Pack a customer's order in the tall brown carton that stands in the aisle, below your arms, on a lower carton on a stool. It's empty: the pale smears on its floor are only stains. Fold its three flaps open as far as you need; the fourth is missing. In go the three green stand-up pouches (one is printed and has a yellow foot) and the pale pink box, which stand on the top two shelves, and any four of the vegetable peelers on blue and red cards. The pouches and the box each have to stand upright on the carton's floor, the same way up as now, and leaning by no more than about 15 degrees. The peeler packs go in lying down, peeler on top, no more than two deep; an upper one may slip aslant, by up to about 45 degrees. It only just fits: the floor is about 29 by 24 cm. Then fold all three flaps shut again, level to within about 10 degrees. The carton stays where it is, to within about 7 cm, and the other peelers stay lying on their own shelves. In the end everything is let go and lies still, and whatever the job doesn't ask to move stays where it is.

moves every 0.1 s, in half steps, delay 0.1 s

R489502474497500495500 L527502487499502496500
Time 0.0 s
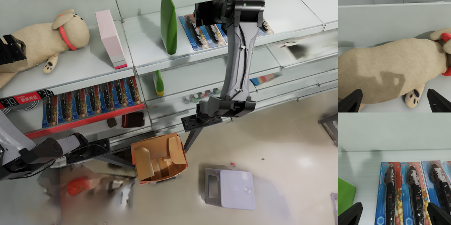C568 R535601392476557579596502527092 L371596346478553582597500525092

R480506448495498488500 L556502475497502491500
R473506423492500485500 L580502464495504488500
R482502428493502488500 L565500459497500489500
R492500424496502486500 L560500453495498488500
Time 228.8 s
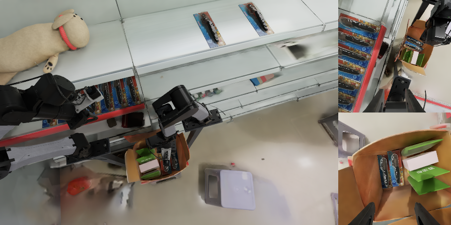C568 R495732284496595470400497504057 L431638304536590525558500419030

R507396561505558483500
R509398561505558483500
R510396564502558486500
R508396563502560488500
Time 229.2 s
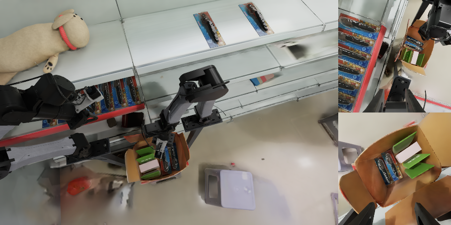C568 R492713291488595470405498531057 L431638304536590525558500419030

R502390563500558492500
R496384561499558496500
R500382563499558498500
R508380565498558499500
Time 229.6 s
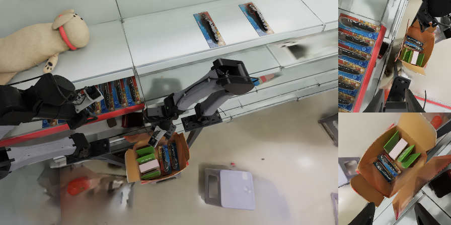C568 R489695300477593471417497556057 L431638304536590525558500419030

R514380565498558501500
R517380568498556501500
R522380567497556503500
R525382568496556505500
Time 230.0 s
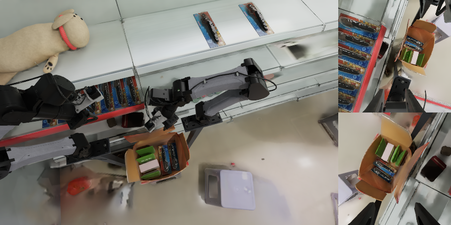C568 R490676309465590475436497577057 L431638304536590525558500419030

R530382566496556507505
R535382565495556509505
R535384563497554510500
R538388560497554511500
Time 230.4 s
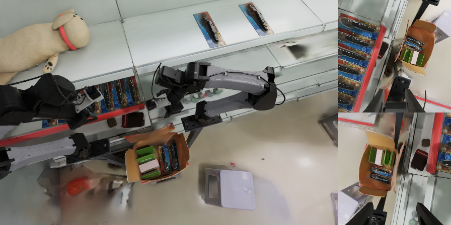C568 R493657319453587484460495591061 L431638304536590525558500419030

R539392558497552511500
R539394558498552514500
R538398555500552515500
R536402553499550516500
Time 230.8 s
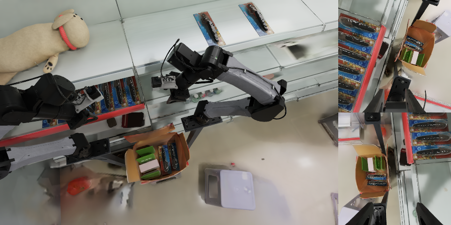C568 R499641329444583499487493599061 L431638304536590525558500419030

R535408557502550515500
R534412560504550516500
R531422564504550514500
R528430567505550512500
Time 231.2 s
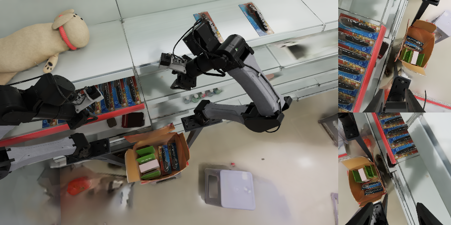C568 R505627339439577518516490598061 L431638304536590525558500419030

R526444575502548507500
R526450579503548505500
R516464557503534505500
R521466556505532504500
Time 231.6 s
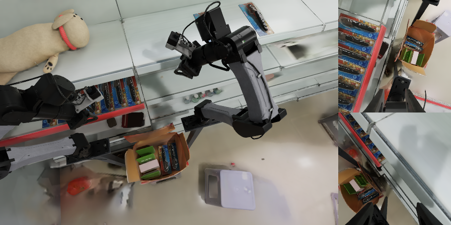C568 R510621350444576534541490591061 L431638304536590525558500419030

R527464564505536506500
R526464560505534504500
R528468565505534504500
R534470569503536503500
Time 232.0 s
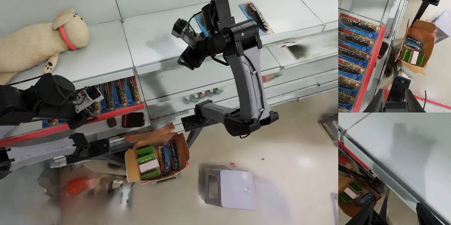C568 R513618357450576541555491583061 L431638304536590525558500419030

R535470563505534504500
R541470567505534504500
R544472568503534505500
R543472565505532506500
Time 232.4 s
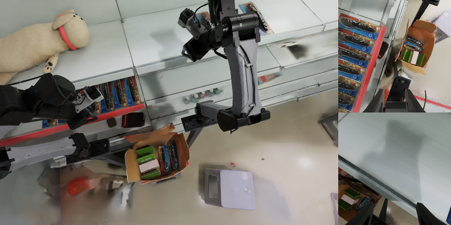C568 R521616367459576550571492570061 L431638304536590525558500419030

R547474566505532506500
R551476566505532506500
R553472566505532504500
R557472567507532504500
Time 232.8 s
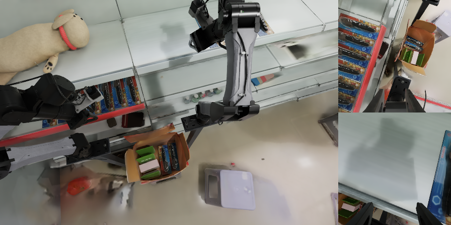C568 R529616376467578553583496556061 L431638304536590525558500419030

R561472568507532506500
R567474568506534508500
R546474554509524505500
R540474548511518505505
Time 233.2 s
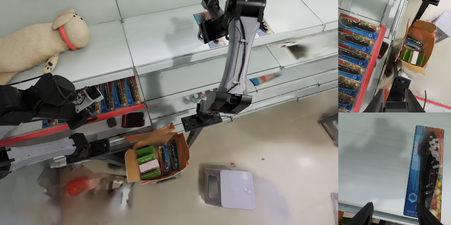C568 R539616384474579555591500542061 L431638304536590525558500419030

R537472545513516504505
R542472548513518504500
R538474547511516503500
R531474543511514503500
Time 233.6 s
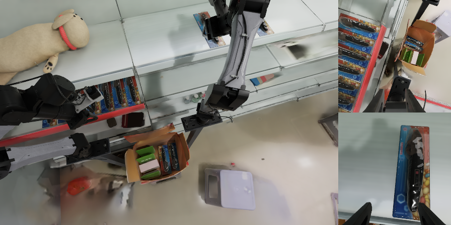C568 R543616387476579557593502536066 L431638304536590525558500419030

R528472540512512502500
R527474535512510502500
R527474535513510500500
R527476535513510500500
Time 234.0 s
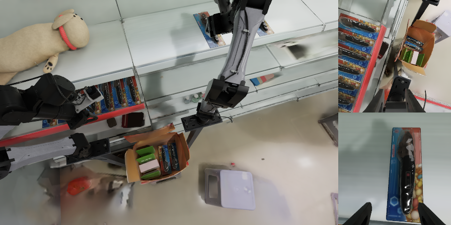C568 R546615389477579557595504532066 L431638304536590525558500419030

R525476535513510500500
R523476534513510500500
R518474530513508500500
R515474527513506498500
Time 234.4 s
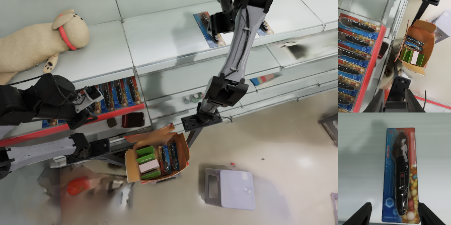C568 R548616390478579558595505530066 L431638304536590525558500419030

R513474527513506498500
R513476525513504498500
R513476525513504498500
R512480522511504499500
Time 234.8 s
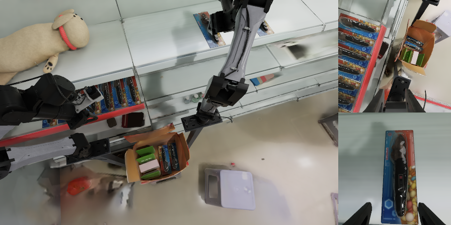C568 R548615391479578559596504529066 L431638304536590525558500419030

R508488515506502500500
R504494507
hold
hold
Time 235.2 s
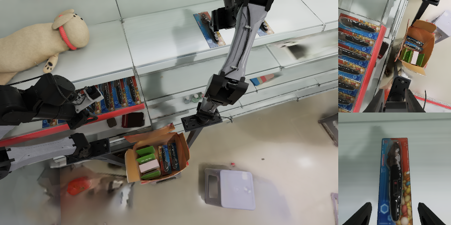C568 R549613393480575563596503528066 L431638304536590525558500419030

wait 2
R491510524491500502500
R482520551482500503500
R479532569476502503500
R480550567467502498500
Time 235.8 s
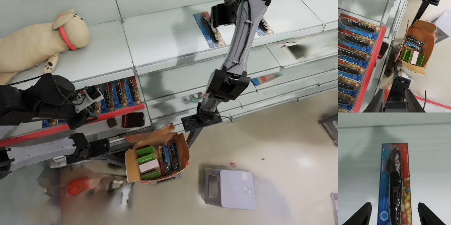C568 R547613401476577559595507529066 L431638304536590525558500419030

R485558556464504495500
R492562533463504491500
R495568511464504489500
R499558489470504489500
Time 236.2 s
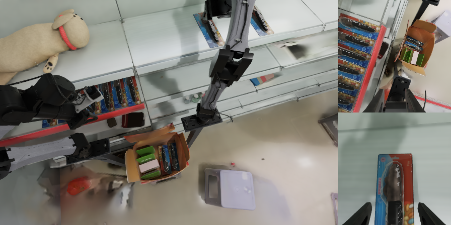C568 R545621412476584548595511528066 L431638304536590525558500419030

R501542482478502489500
R502530480482502490492
R500530479483502493492
R500528479483500493495
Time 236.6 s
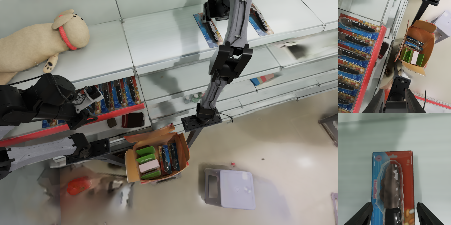C568 R545623412478586546596510527059 L431638304536590525558500419030

R500528479483500493500
R498528479483500493500
R498528479483500493500
R499526483487500496490
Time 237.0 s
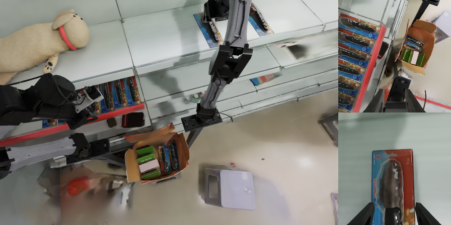C568 R545624411479587544596509527058 L431638304536590525558500419030

R502522486489500497490
R502514492492500498495
R501504496
hold
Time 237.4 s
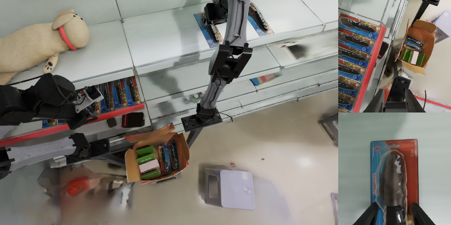C568 R545626410481590540596509526049 L431638304536590525558500419030

hold
R499496502502500501460
R499496502504500501460
R499496502504500501461
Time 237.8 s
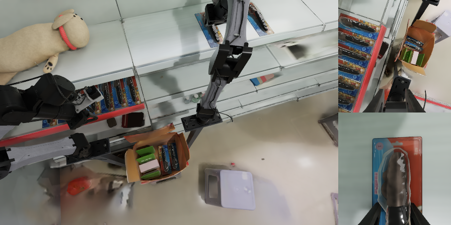C568 R545627409481590539596509526040 L431638304536590525558500419030

R499496504504500501461
R499496504504500501461
R499496502
R499496502
R499496504
R499496504
R507454477518500503490
R514414454534502506490
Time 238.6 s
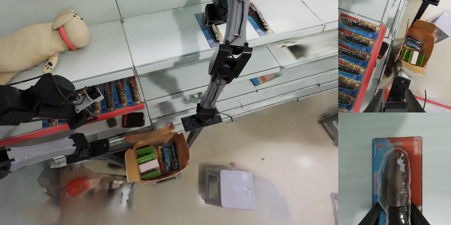C568 R545627409481590540596509526040 L431638304536590525558500419030

R508416454532500505490
R504430466526498504490
R493464488516494503490
R496486501508494502490
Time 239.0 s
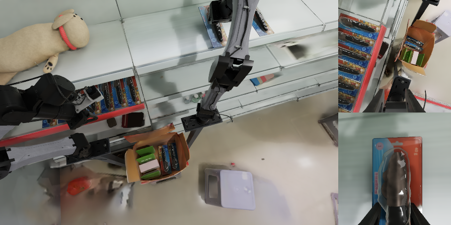C568 R546617403480584550597508525040 L431638304536590525558500419030

R499490504506496502490
R499488504506496500490
R501488504506496500490
R501488502504498499490
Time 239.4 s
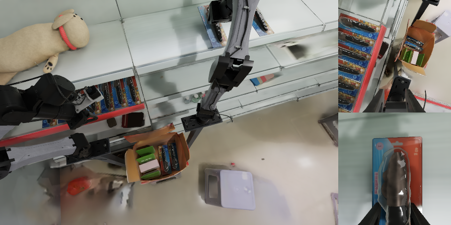C568 R546617403479584551596508526040 L431638304536590525558500419030

R501490502
R501490502
R499492502
R499494502
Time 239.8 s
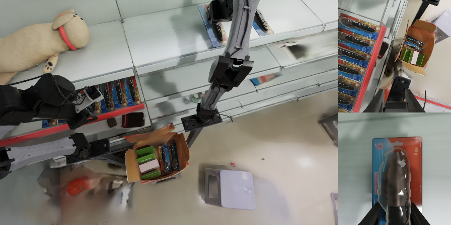C568 R546616403479583552596508527040 L431638304536590525558500419030

hold
hold
hold
R500504500
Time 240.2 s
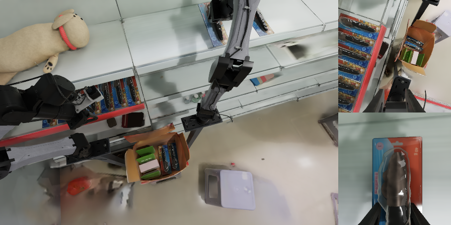C568 R546616404479583552596507527040 L431638304536590525558500419030

R500504500
R500504500
R500504500
R500504500
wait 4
R485494474506492493490
R471486450515484486490
R468482438517480484490
R457472428523474480490
R454474432523472480490
R452488437518470480490
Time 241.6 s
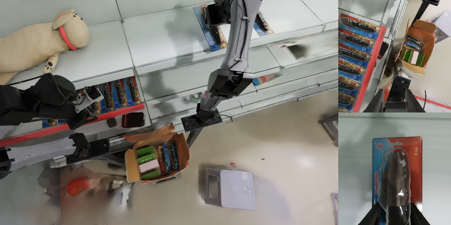C568 R539613393477580556592500538040 L431638304536590525558500419030

R452496437516468482490
R454498438515468484490
R455500441515470486490
R456502437516468488490
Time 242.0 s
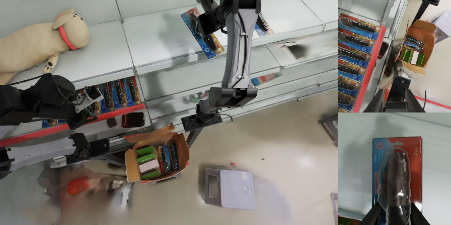C568 R530612384471578555585494553040 L431638304536590525558500419030

R455506434516466488490
R461506442514468489490
R461506442513466491490
R462510440513466491490
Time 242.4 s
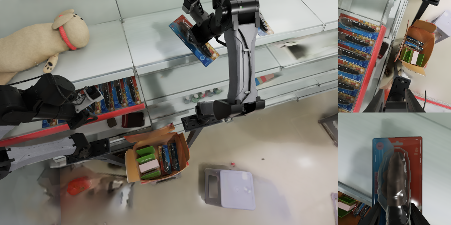C568 R520612373461576553572489569040 L431638304536590525558500419030

R468512447511470493490
R468512440510468495490
R468514438512466495490
R474516448508470494490
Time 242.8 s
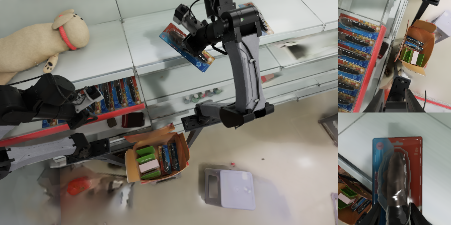C568 R513614362452575545556486582040 L431638304536590525558500419030

R476518447509468497490
R477520445509466498490
R480520454507472496490
R478518449509468498490
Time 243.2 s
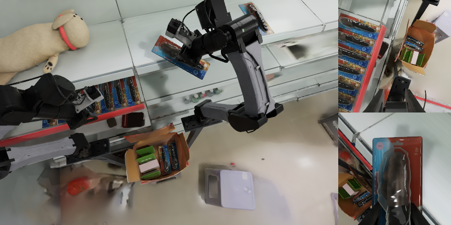C568 R508616352444575535538486591040 L431638304536590525558500419030

R474522446508464500490
R472534435506458500490
R472536433506456500490
R470542439506458500490
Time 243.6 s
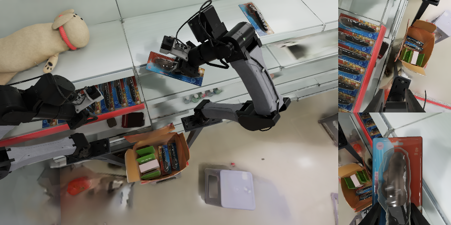C568 R503621340438576519513486598040 L431638304536590525558500419030

R469548445504460499490
R476536470504476499490
R475538474504478499490
R473544471505478497490
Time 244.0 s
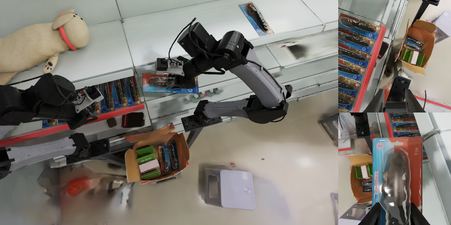C568 R499628331438578505491486599040 L431638304536590525558500419030

R474548469505478497490
R474552467505478497490
R471554470507478498490
R473556471507478498490
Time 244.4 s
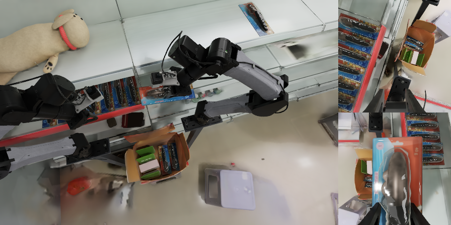C568 R496637323443582494472488595040 L431638304536590525558500419030

R472558469507478496490
R470564468509476497490
R469568465510474495490
R469572465510476495490
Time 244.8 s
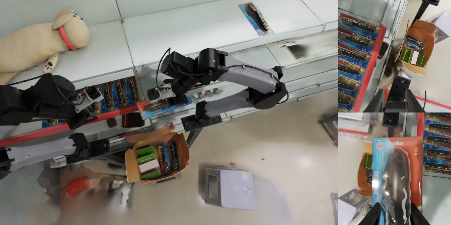C568 R493646316449585486457489589040 L431638304536590525558500419030

R467574465512474495490
R470576462512472495490
R472578462513472498490
R474578461513472498490
